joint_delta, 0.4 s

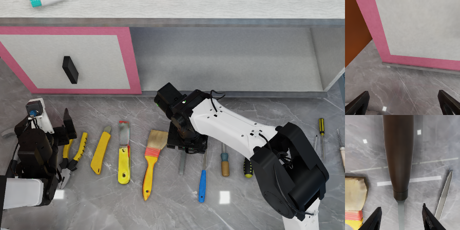R joints 42 119 87 -55 -1 50, 293 -39 29, 1 3 -100, -15 -99 -3, 57. L joints -1 90 15 58 -13 -2, 361 339 84, 92 22 -34, 20 -98 -8, 96. Camera -1 -9 879, 42 1 -91, 0 -100 -1

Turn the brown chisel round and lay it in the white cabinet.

R438598723367503431499
